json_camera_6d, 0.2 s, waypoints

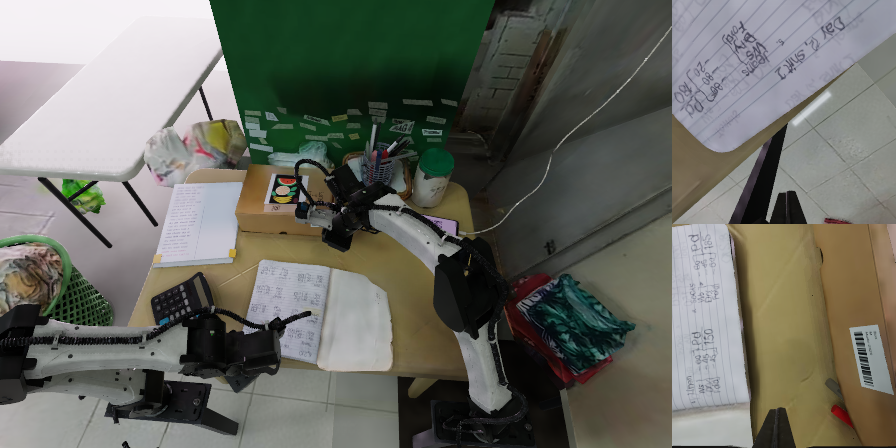R -25 39 905, -44 38 81, 23 -83 51, 0. L -195 299 775, 2 41 91, 66 68 -31, 0. Camera 877, 1 -56 -83
{"right": {"position": [-0.025, 0.039, 0.905], "rotation": [-0.867, -0.411, -0.281, 0.227, -0.828, 0.513], "gripper": 0.000}, "left": {"position": [-0.195, 0.299, 0.775], "rotation": [0.752, -0.608, 0.256, 0.659, 0.683, -0.315], "gripper": 0.000}}

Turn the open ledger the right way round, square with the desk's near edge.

{"right": {"position": [-0.046, 0.057, 0.926], "rotation": [-0.881, -0.341, -0.327, 0.123, -0.834, 0.538], "gripper": 0.000}, "left": {"position": [-0.197, 0.302, 0.775], "rotation": [0.751, -0.600, 0.275, 0.660, 0.684, -0.311], "gripper": 0.000}}
